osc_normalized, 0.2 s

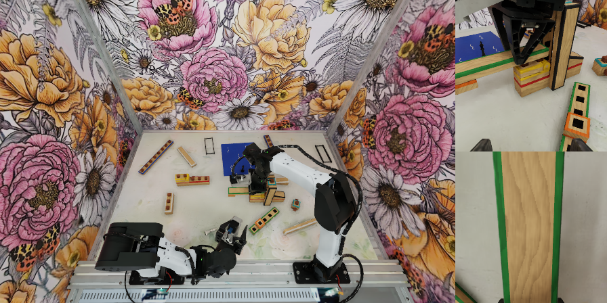R 302 -60 91, 0 19 -98, 100 3 0, 31. L 145 2 109, 85 -49 -20, -50 -87 1, 54. Camera -124 54 866, 64 -1 -77, -1 -100 1

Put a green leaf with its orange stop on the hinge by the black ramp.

[0.000, 0.000, 0.000, 0.000, 0.000, 0.000, 1.00, 0.001, 0.000, -0.002, 0.000, 0.000, 0.000, -0.18]
